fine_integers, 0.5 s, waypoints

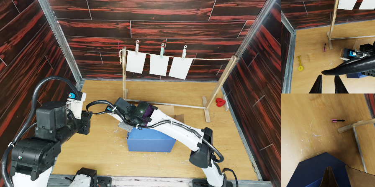R 263 142 224, 43 32 -85, 87 -40 29, 0. L 195 271 389, 80 -15 -58, -18 -98 1, 23. Camera -101 53 893, 63 2 -78, 3 -100 0
26325,14227,22396,-24673,-17129,-8620,0,19476,27131,38925,27075,-2475,13866,2319

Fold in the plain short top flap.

25337,8521,21510,-24311,-17011,-9036,0,19414,27074,39002,27019,-2475,13968,2432
